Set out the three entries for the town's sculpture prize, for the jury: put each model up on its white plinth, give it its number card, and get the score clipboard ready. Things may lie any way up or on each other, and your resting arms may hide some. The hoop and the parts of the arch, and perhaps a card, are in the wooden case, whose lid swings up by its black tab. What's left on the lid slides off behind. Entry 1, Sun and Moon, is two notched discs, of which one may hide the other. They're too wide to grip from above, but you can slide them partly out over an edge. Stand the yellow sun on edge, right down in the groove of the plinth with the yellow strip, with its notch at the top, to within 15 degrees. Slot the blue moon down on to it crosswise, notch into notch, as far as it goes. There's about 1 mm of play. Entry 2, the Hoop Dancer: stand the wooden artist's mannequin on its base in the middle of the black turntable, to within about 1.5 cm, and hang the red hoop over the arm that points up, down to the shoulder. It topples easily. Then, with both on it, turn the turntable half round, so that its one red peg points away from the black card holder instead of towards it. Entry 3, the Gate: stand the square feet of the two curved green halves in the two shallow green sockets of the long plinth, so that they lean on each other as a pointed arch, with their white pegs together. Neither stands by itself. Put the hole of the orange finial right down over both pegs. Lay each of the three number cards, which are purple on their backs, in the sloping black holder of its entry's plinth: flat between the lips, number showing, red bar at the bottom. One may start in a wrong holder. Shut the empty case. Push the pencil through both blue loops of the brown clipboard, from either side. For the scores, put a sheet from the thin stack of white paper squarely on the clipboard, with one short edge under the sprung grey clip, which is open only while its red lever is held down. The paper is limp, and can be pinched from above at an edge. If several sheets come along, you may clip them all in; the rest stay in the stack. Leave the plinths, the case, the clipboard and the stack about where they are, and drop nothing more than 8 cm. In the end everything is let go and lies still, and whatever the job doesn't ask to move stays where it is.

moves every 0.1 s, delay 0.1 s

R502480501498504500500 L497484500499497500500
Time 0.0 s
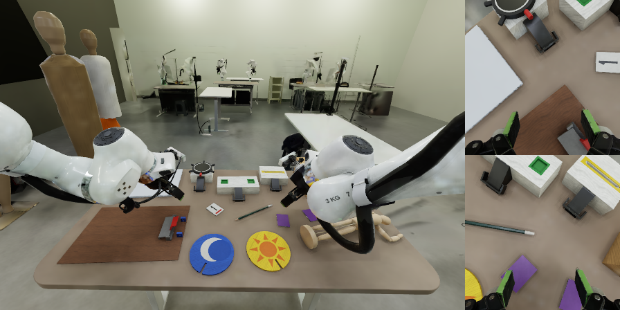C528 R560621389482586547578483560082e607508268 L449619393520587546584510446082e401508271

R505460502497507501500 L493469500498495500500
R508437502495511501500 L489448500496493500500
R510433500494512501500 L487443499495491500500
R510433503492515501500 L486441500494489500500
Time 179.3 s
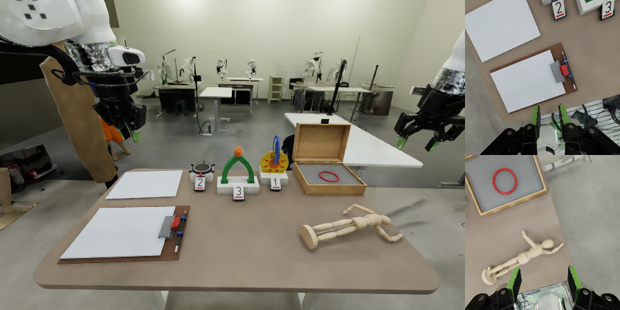C528 R640562377502598517595503468065e652525250 L436552368505598517597499474026e379513254

R463514485502506508500e472492474
R459519486501508510500e465491473
R458525486501510511500e460491473
R460532488500513512500e455491476
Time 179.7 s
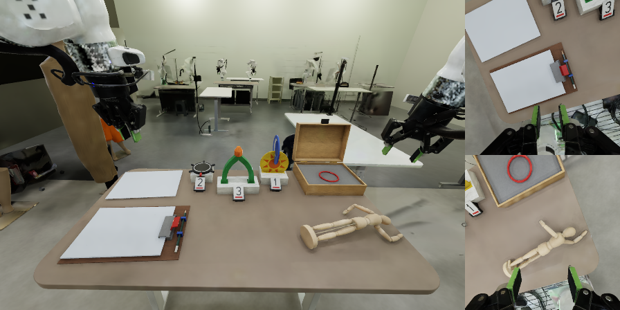C528 R622569371490598519589518458065e639521240 L436552368505598517597499474026e379513254

R465540490499517512500e451491480
R472546492498520512500e449492485
R480549494497522512500e449492491
R490552495497523511500e451494497
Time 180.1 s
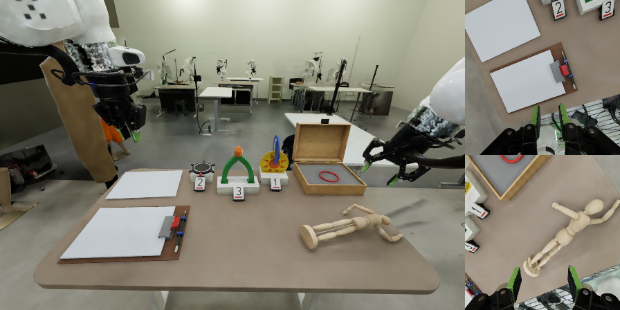C528 R611584367479596520572529437065e623519234 L436552368505598517597499474026e379513254

R500552495497524509500e454495501
R506550493497524508500e459496504
R509545492497523506500e465497506
R512538492498519505500e472498507
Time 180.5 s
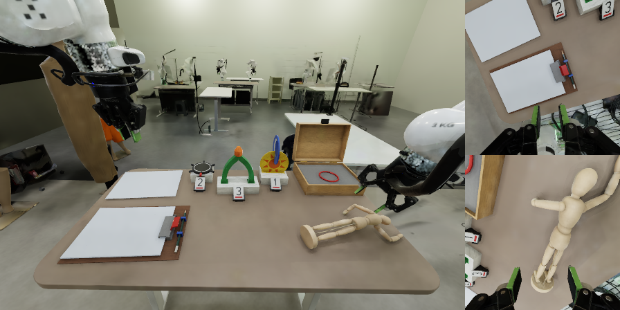C528 R611605364473593523542533415065e606516235 L436552368505598517597499474026e379513254

R510528493499514503500e480499506
R506516495499509502500e488500503
R502506498500503500500e495500501
hold
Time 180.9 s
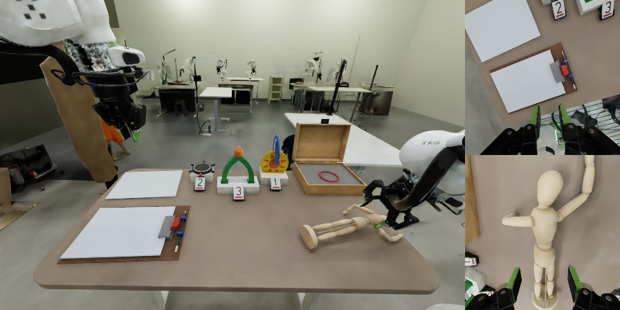C528 R615615362473593526525533409065e599516237 L436552368505598517597499474026e379513254

hold
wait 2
R497513504499500500500
R494526507
R493532510
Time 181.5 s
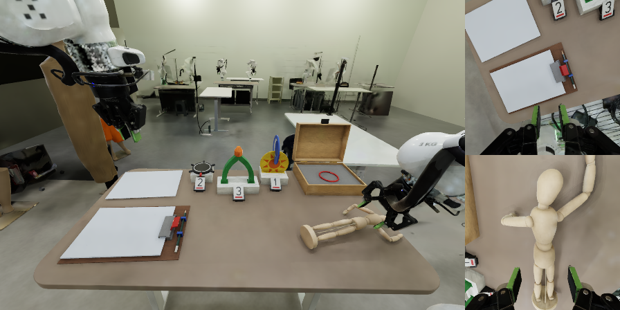C528 R614618362473593525525532409065e599515238 L436552368505598517597499474026e379513254

R494528510499500500500
R496516506
R497511505
R498506503
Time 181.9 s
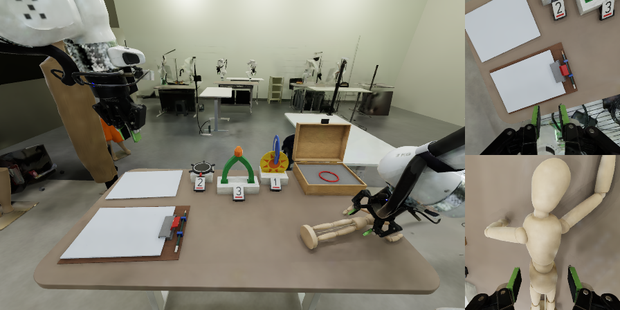C528 R612628365473593524525531408065e603511248 L436552368505598517597499474026e379513254

R497506502
R499504501500500500460
R500502501500500500460
R500500501500500500460
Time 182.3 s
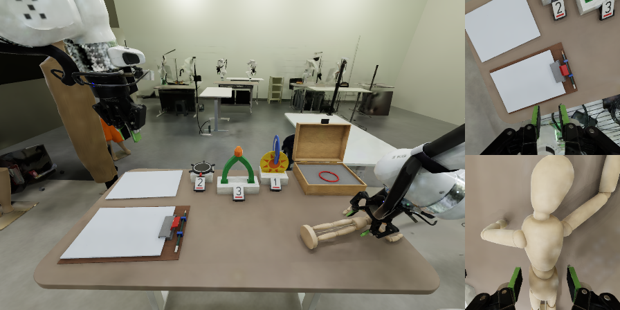C528 R611629366473593524525531408058e604511250 L436552368505598517597499474026e379513254

R500500501500500500460
R500500501500500500460
R500500500500500500461
R500500500500500500461
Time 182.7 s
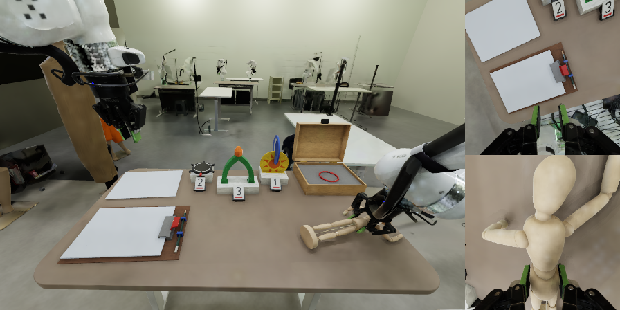C528 R611629366473593524525531408039e604511250 L436552368505598517597499474026e379513254

R500486500500500500461 L484502502499493499500
R500472500 L468505504499487498500
R499460500 L449507506499482498500
R499460498499499500490 L445508507500480498500
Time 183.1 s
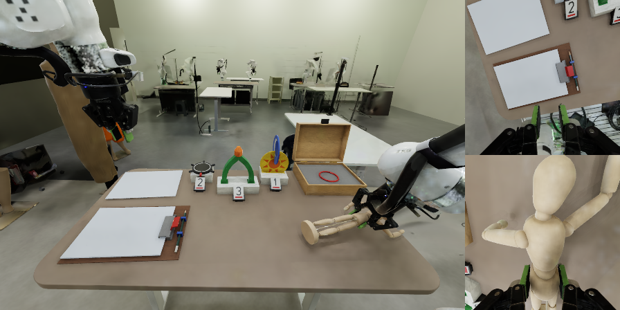C528 R611622366473593525525532408039e602512246 L427553370505599516599497488026e379514252

R495458502500497499490 L443509509500481499500
R492451505501496498490 L443510509499484499500
R485442507502494498490 L442509508499486500500
R482440507501492498490 L442508509500487500500
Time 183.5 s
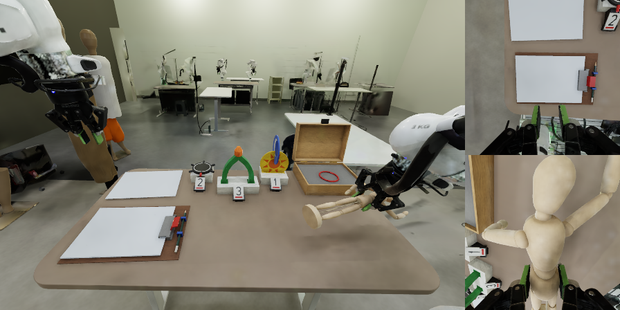C528 R608604368473593525530533410039e600515239 L402557373502599516599496514026e379515247

R476442514503490497490 L443508509500490501500
R471446518504488495490 L443509510500492502500
R464453522505486495490 L449507509500495503500
R462456523505485495490 L454506508500497503500
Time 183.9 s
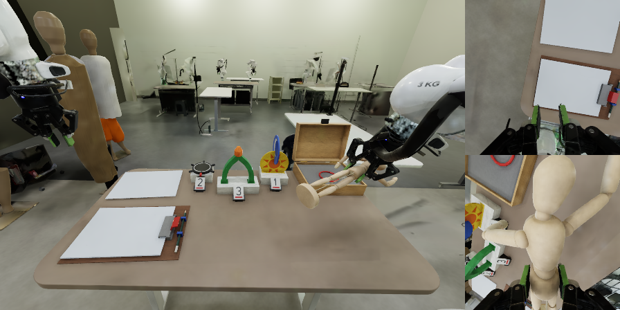C528 R596581374473593526546536419039e600515238 L379560376498599516596497529026e380515247

R460460527507485494490 L467504506
R457463528508485493490 L474503505500499502500
R454467529508485492490 L489500503
R454469531509486492490 L497499501
